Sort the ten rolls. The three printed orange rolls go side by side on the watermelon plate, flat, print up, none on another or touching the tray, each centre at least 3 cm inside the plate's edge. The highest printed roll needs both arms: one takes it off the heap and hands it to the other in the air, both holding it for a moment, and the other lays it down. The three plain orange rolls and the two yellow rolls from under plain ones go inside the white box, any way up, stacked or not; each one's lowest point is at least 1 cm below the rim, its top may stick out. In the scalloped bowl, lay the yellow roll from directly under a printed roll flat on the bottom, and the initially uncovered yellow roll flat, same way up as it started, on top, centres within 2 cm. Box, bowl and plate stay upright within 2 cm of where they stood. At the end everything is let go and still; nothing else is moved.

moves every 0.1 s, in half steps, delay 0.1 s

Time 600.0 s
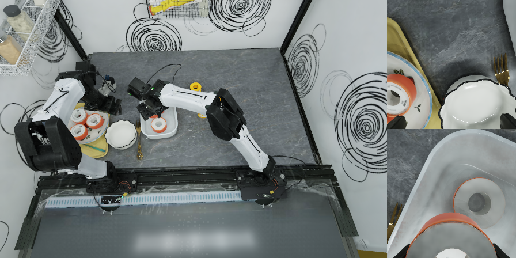C563 R452693369476591534583501556071 L411686361507598518598497480089

R501498504
hold
hold
hold
hold
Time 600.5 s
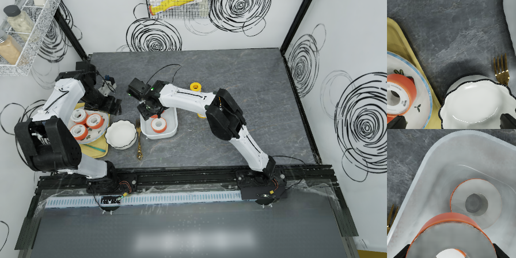C563 R453694370477590536583499556071 L411686361507598518598497480089

R498496500
R498496500
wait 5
R502514500
R504530499
R504544499
R508554497
R504538499
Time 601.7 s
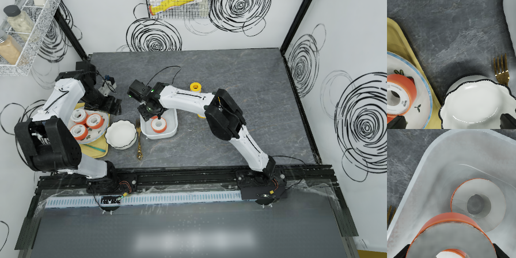C563 R453697369477590536583499556071 L411686361507598518598497480089

R502524500
R500514500
R504512499
R506512499
R506512497
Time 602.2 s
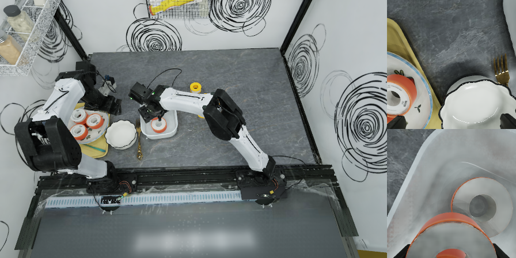C563 R452699370476590537583499556071 L411686361507598518598497480089

R506508497498500498514
R504504499500500500511
R502500500500500500509
hold
R500478500
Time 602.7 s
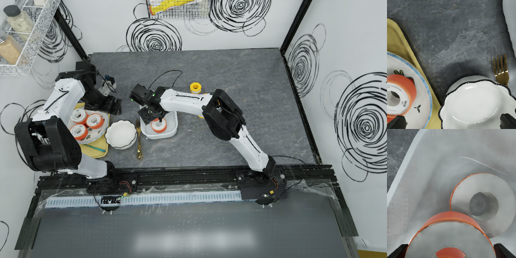C563 R453701369477590536583499556081 L411686361507598518598497480089

R500464500
R502432500
R502404502
R527404506 L513500506502502500488
R558414510496500499500 L526498514504504499488
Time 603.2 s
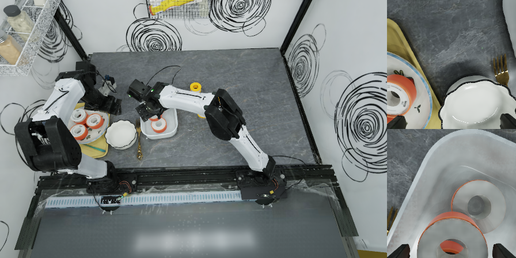C563 R452694370476590537583499556081 L411686361507598518598497480087

R605440515493500493500 L555498531506510497494
R637454529491500493500 L575498546507512495500
R657468536491500495500 L598498561511516492500
R653474537492498497500 L611496569513516492500
R638474535492494501500 L618494574515516490500
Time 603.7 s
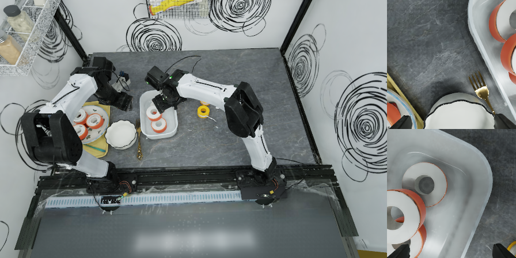C563 R475687375482593533585497553081 L426686369511597520594496468078

R628472536494490503500 L620494578517516490500
R628474534495490505500 L618494578517516490500
R630476534494490503500 L618494578517516490500
R632478532494488503500 L620494580517518490500
R630478530494488501500 L620494578515518490500
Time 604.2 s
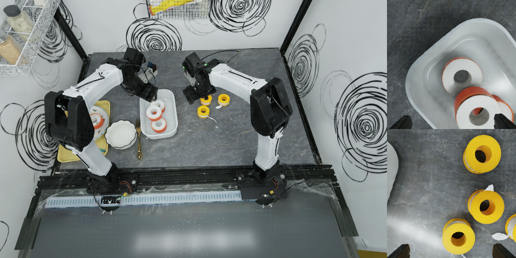C563 R505686384486595529586498550081 L452685383520594526587494452078

R633482526492486501500 L620494578515520490500
R634482521492486499500 L620494576515520490500
R632486518490486499500 L620496576515520490500
R629486512490486499500 L622496574515522492500
R608486509490486501500 L622506574515522492500
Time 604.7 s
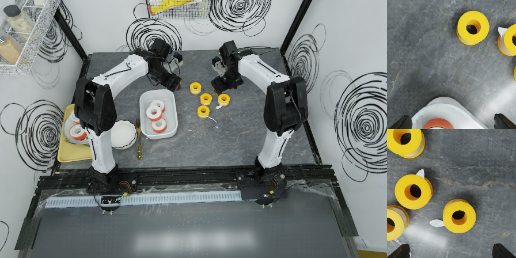C563 R535685394488596525587498549081 L478685398531590531579494438078

R590484507492486501500 L619516570513524492500
R559482506494486503500 L603544560511522494500
R541488504492486503500 L590568552508520497500
R518496495491488505500 L559584532504514499500
R503498492493490505500 L540586525506510497500
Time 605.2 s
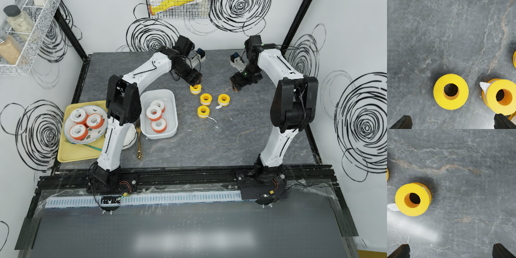C563 R553683398490597523586497551081 L501691411540586533569496428078

R494498489493492507500 L518566516506506497500
R495496491495494507500 L508552513506504497500
R495496491495496507500 L504536512
R495496493495496507500 L501530508
R497494494497498505500 L499526504
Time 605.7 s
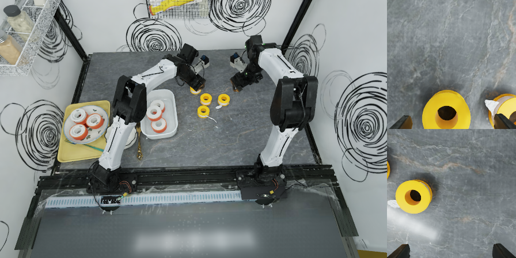C563 R553684397488597521584499554081 L505700413542585533566496425078

R498496498 L496524503
L496526501
L494528499
L494524499
L496516499
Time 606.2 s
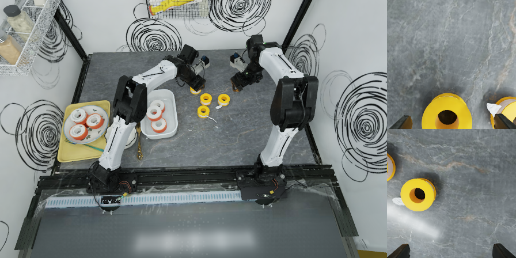C563 R552683396486597519584501555081 L505702413542584533566496425078

L500504500
hold
hold
hold
hold
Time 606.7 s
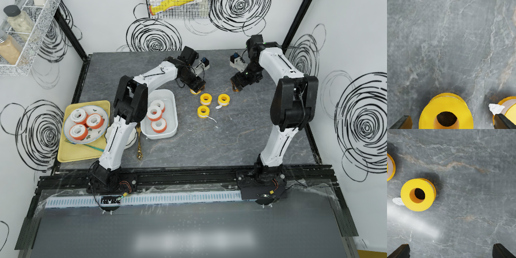C563 R552683396486597519584501555081 L505704413542585533566497425078

L496500501500494500500
L492502501500490500500
L488504504500482500500
L485498508502476500500
L488506512506478499500
L490514514508482499500
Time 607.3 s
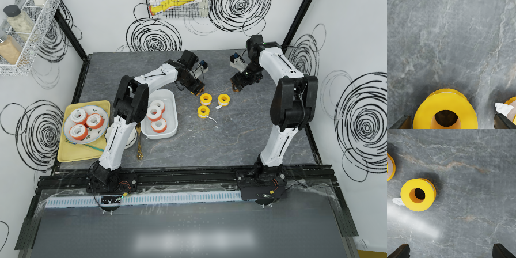C563 R552683396486597519584501555081 L503709412539586532570495429078

L496510515508486499500
L500502516510490497500
L500496514508492497500
L499496508506494499500
L497496505502494502500
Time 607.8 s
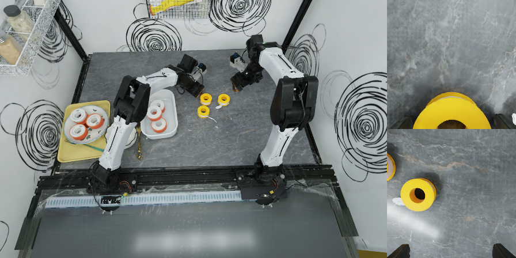C563 R552683396486597519584501555081 L503713414539585536573496432078

L494496503
L494496501
L494496501
L496496501
L498496498
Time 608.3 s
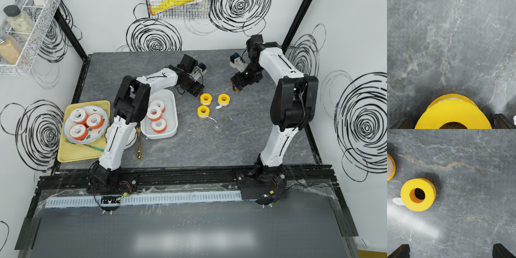C563 R552683396486597519584501555081 L503713414538585537574496433078

L498496498500498500460
L498494498500500500460
R490512499 L500494498500500500460
R478524499 L500494498500500500460
R451552497 L500478498500500500460
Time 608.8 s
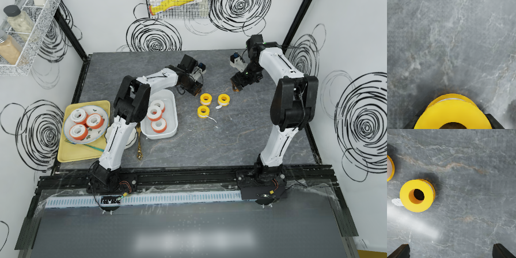C563 R552683397487597521584500554081 L502713414537585538575497434058

R430580490 L500464498500500500460
R417592486 L493426491
R422588491 L488390490500498498490
R443564498 L468358474504490497490
R456548502502506502500 L449334467509482495490
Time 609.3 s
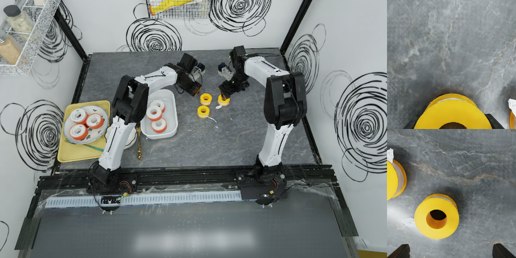C563 R540697396487597518583501556081 L500709411534588534575496434057

R474528500 L419356445511472494490
R485520496 L401396427507466495490
R493514491 L388446421504462497490
R494514487 L385468431506458497490
R496514484 L384478438510456497490
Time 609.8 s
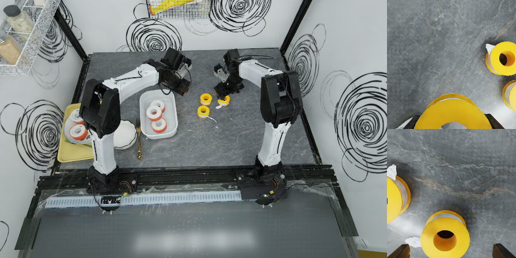C563 R536700398486597521584500554081 L484689394528588539585496447057

R496514484 L385476442513456494490
R496512486 L387472443515456494490
R497508490 L387474443517456494490
R497504494 L389478441516456496490
L388484437514456496490
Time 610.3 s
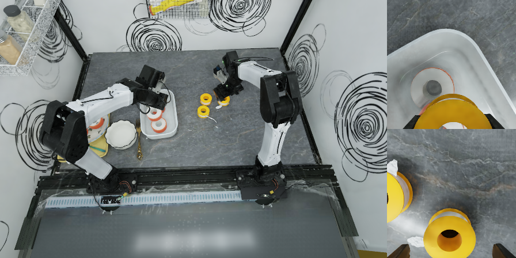C563 R536701396487597520584501554081 L460689375516588545595498470057

L386486435512456496490
L383490430510456499490
L380496424506458499490
L380504420502458502490
L388524423500462502490
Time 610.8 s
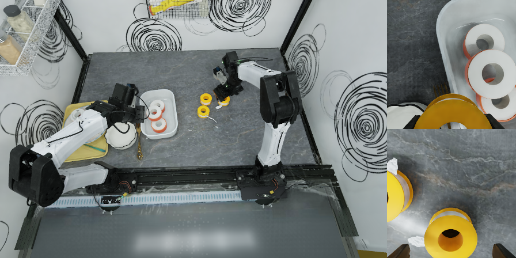C563 R536702396487597519584501554081 L437688359505585553600496496057

L398542426499466504490
L427564444499476504490
L451570465498484502490
L474558490500494502490
L490538512508498501490
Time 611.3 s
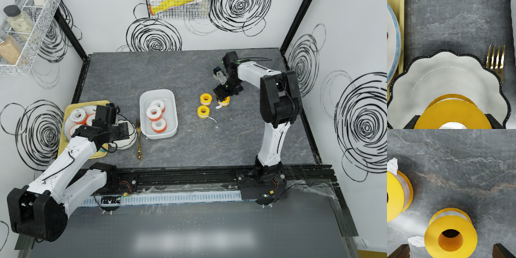C563 R536702396487597519584501554081 L420700344494586550599498517057

L499510524512502500490
L504496526512502498490
L503488524510502499490
L503488520508502499490
L500490516508502499490
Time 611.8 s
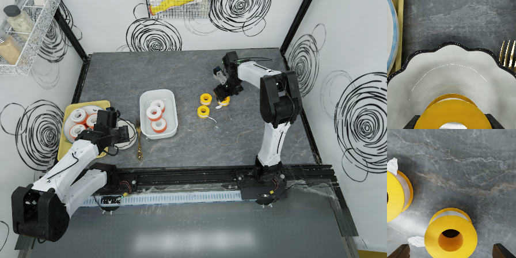C563 R536702396487597519584501554081 L419704344493585551598497518057

L500490516506502499490
L502492514
L501494510
L501494506
L501494506
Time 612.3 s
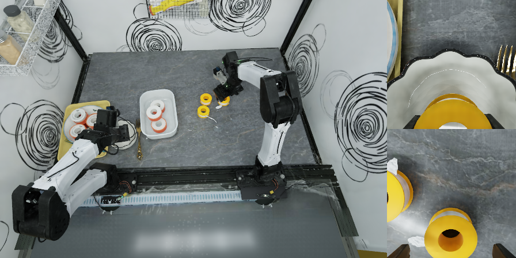C563 R536702396487597519584501554081 L419703346493585553598497517057

L501494504
L500496502
L500494502
L500496502
hold
hold
L500496502
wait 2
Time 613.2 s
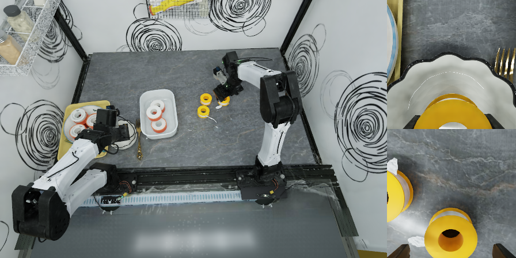C563 R536702395487597519584501554081 L419702346494584554599497517057

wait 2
R500510500 L500512498
R500518500 L498520498
R500534500 L498528498
R498546502 L497538496
R497546505 L499534492
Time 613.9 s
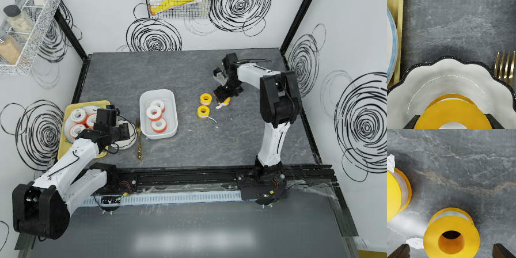C563 R536704395487597519584501554081 L419703347494584555598496517057

R497542505 L499524494
R497524508 L499514496
R497512508 L499514494
R497506508 L499516492498502500514
R499506506 L499516490498502500511
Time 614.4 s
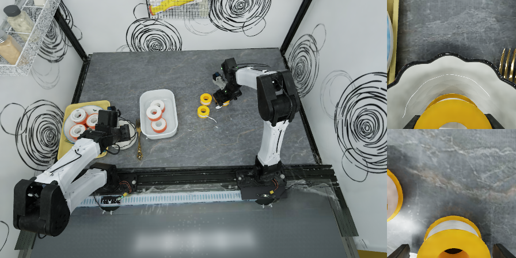C563 R536709395487597519584501554081 L419706347494584554598497517058

R501506504 L499512490498500500510
R500506502 L501506494
R500506502500500500460 L502488498
R500502502500500500460 L502476498
R500500500500500500460 L497448505496506501500
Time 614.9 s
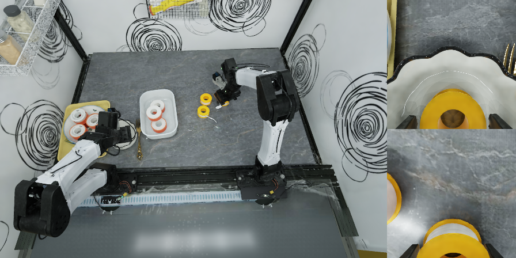C563 R535710395487597520584501554059 L419707346494584553598497517068

R500500500500500500460 L494420515492510501500
R500484498500500500460 L487408534480524501509
R500468498500500500460 L482418541468536503509
R487430492 L479450539456546502505
R473392484 L487468534454552501500
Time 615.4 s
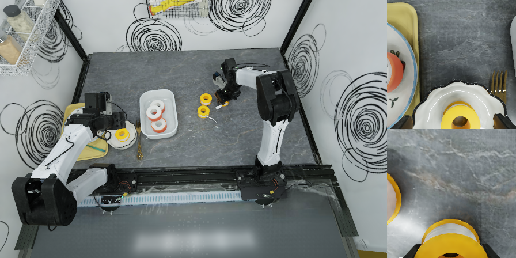C563 R535709395487597519584501554056 L414691355496587549599499510077

R435372469 L495476523462550499500
R408368450 L499474520467546499500
R389398427 L501482508473536498500
R383430418498508500490 L502488502475528497500
R387452415498514498490 L505494491483518496500
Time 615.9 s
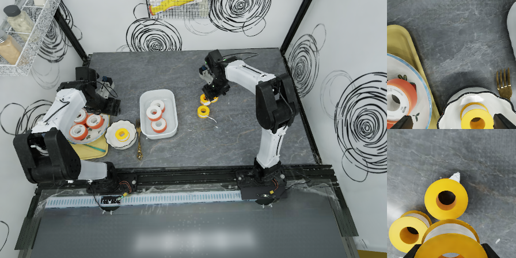C563 R517693387485597519581501558056 L411686363504595530599500486077

R386458421500516500490 L507494489487512496500
R385460430502516500490 L506496487491506495500
R384468434502516500490 L505494491493504497500
R385478433500518498490 L505494495495502497500
R387480431499518496490 L503494495
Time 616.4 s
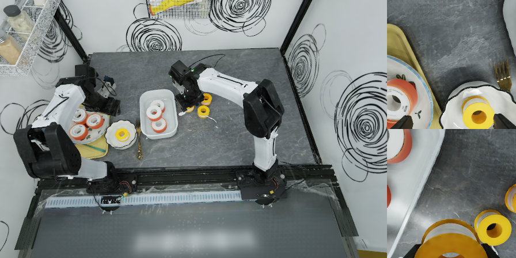C563 R489687370485597519581501558056 L411686362506597525598499480077

R391478433499516496490 L504496497
R396476436501516496490
R420490447501516496490
R439504456501514494490
R477522477499514494490
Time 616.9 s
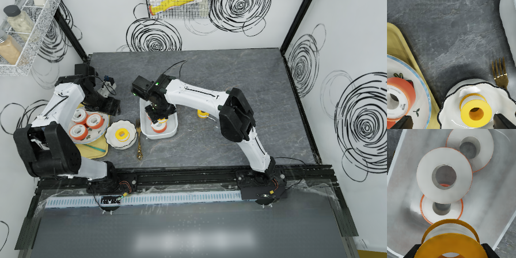C563 R463686356485597520583502556056 L412686361508597524598497480077

R497528494501512494490
R509516505501510496490
R507506509504506497490
R506500511504504499490
R506498511
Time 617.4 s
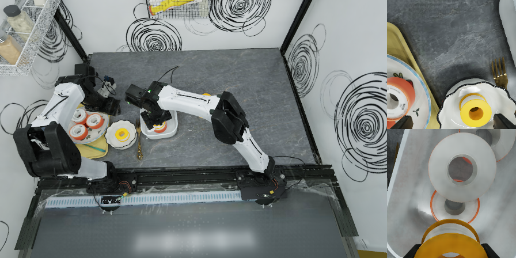C563 R460690352488597519585501553056 L412686361508597524598497480077

R508498511
R506496511
R505498509
R503498506
R503498504
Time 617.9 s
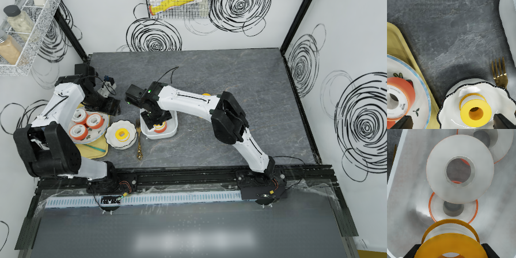C563 R460690353488597520585500552056 L412686361508597524598497480077

hold
hold
hold
R500508500
R500522500
R500538500
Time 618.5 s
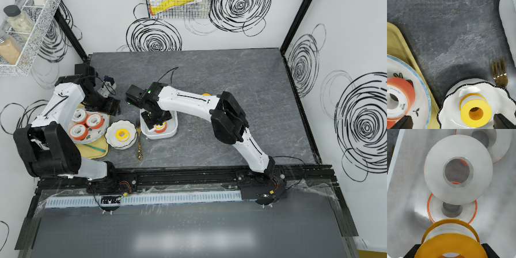C563 R461692353489597520585499552056 L412686361508597524598497480077

R498546502
R494540503
R491532505503500506490
R487514506503500506490
R489504506503500506490
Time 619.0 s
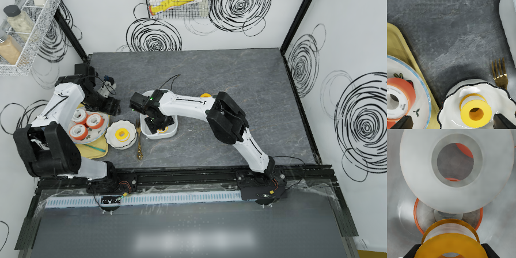C563 R462700352490598520585498552056 L412686362508597524598497480077

R491500505
R494502503
hold
hold
R500502500500500500514
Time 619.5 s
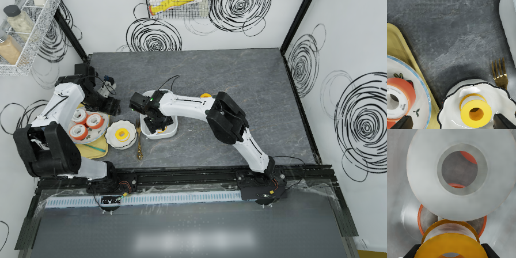C563 R461701353488597521585499552056 L412686362508597524598497480077

R500500500500500500512
R500500500500500500511
hold
R500484500
R502468500
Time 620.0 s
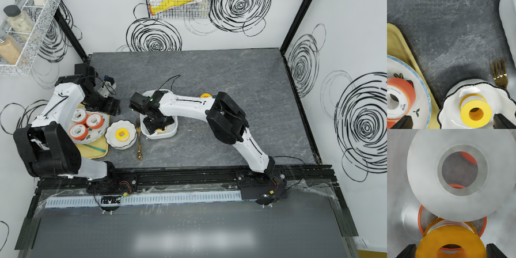C563 R461701353488597521585499552068 L412686362508597524598497480077

R502438500
R500408500
R523404509502504502510
R553416515504508499510
R603444528508518497506 L516500502500502500500
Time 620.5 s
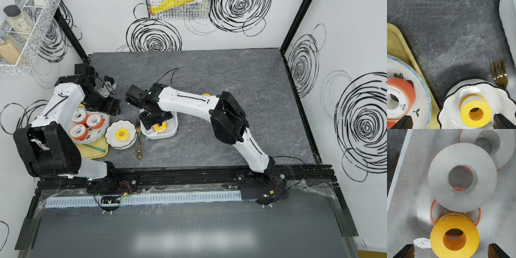C563 R460691354486597522586500552074 L412686362508597524598497480077

R632452544514524500500 L531500506500504500500
R643460556519528505500 L568498510500510500500
R631460566524528511500 L597498516500514500500
R621464572528526514500 L624498521500514502500
R617468570528524514500 L633500524500512502500
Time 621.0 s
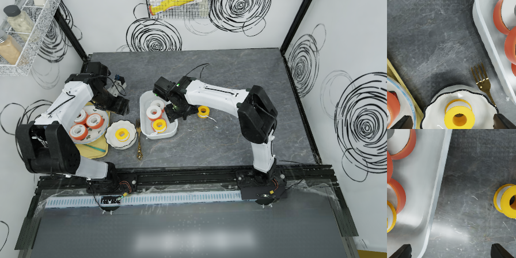C563 R489688362495596529593494536077 L424685363510597523596497471077

R619468570528522514500 L637500525500510502500
R619468572530522512500 L637500527500510502500
R619468572530520512500 L637498527500508502500
R619468572530520510500 L637498527502510502500
R619470570529518508500 L637500525502510502500
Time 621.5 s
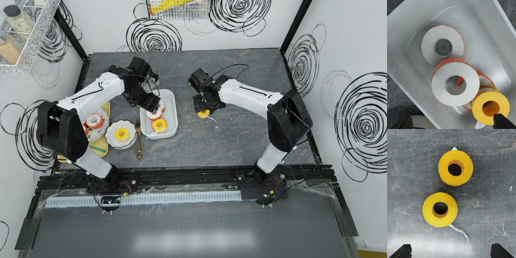C563 R517687373499591541599495515077 L455685368514597520590496456077

R619470572531518508500 L636500521500510502500
R617470568531516506500 L636502521501512504500
R613470569529514506500 L634504517499512504500
R594468561527510506500 L631512514497514507500
R577468556525506507500 L629520512495514509500
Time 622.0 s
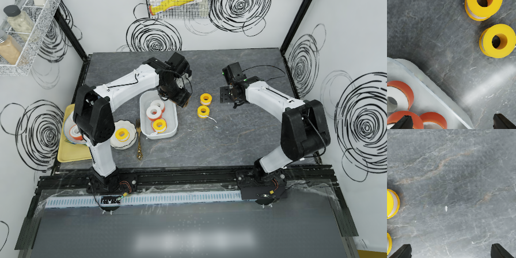C563 R545686385507585552600495494077 L487684375519596521583495445077

R549470544523500507500 L616546508495514509500
R531472536519498507500 L601568502495514509500
R510472527517494506500 L564590495493508511500
R497472519513492506500 L538596495495504509500
R488474514511492505500 L516580496499502506500
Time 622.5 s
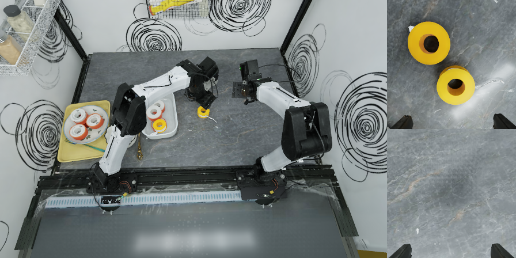C563 R557686390509582557599497488077 L510694377519597517577496437077

R489476510511494505500 L508562499
R491476509509494505500 L504544499
R491476509509494505500 L502534498
R491480507508494503500 L499528494
R495486507507496503500 L495526491499500506500
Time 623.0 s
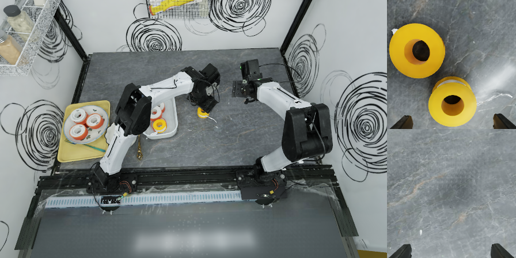C563 R556684391507580559599499490077 L512701378520596518577496436077

R497492505 L492526489497500508500
L492526489497500508500
L495522491497500507500
L495518491497500507500
L497510494
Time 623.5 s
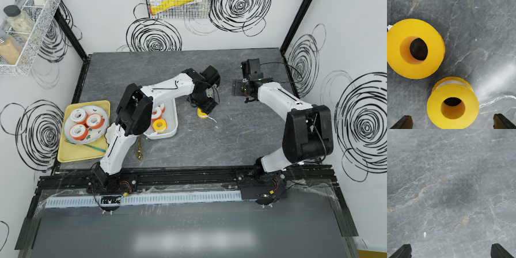C563 R555683392505579561600500492077 L511704377518597517577497436077

L498502498
hold
hold
hold
hold
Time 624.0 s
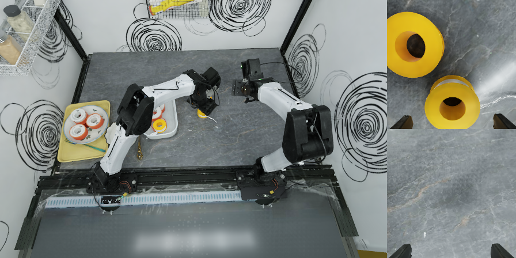C563 R555683392505579561600500492077 L511705377517597517577498436077

L500496502
L502496502
L503496504
L503496504
L503496504
L502496502
L502496502
hold
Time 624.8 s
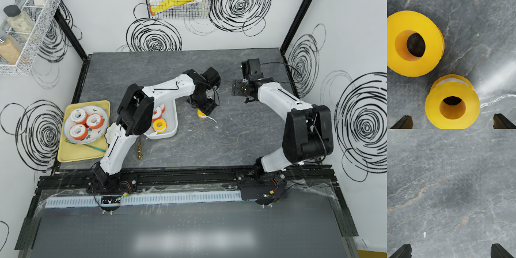C563 R555683392505579561600500492077 L511705377516597516577498436077

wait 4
L500510500
L500520502
L502536502
L502552502
L500556500
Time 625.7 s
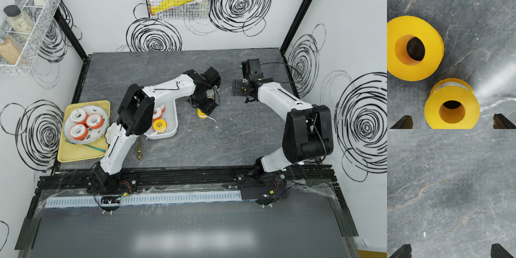C563 R555683392505579561600500492077 L512706377517597517577498436077

L498552500500500500500
L500532502
L502518502
L502510502
L500512498
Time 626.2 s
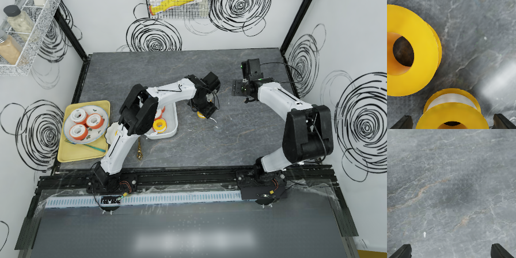C563 R555683392505579561600500492077 L512712378517597517577498436077

L497512496
L495512497
L495510497
L498506498
L500502500500500500460
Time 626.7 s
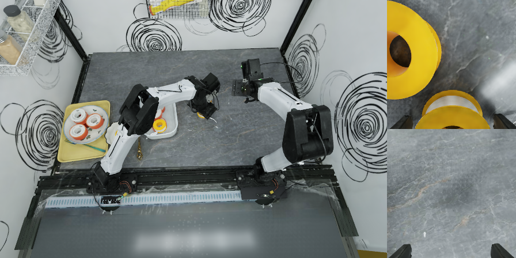C563 R555683392505579561600500492077 L511713377517597517577498436077

L500498500500500500460
L500498500500500500460
L498498498500500500460
L498482498500500500460
L498466498500500500460
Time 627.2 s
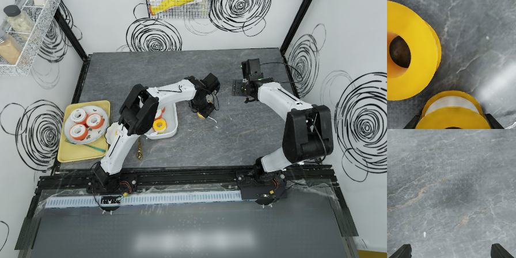C563 R555683392505579561600500492077 L512713377517597517577498436057

L489430495500498500490
L479392491500494500490
R488506502 L449364483502486498490
R474512504 L419346473505480495490
R442526506 L382362464507472493490
